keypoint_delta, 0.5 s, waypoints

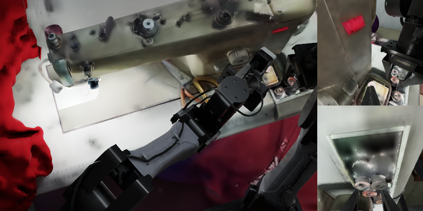R 320 970 355, -23 97 -6, 21 -1 -98, 36. L 228 901 359, 65 30 70, 73 -1 -68, 0. Camera 989, 0 96 29, 100 0 0

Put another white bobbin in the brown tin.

R500501500504500479495500520 L488477489500500500500500500
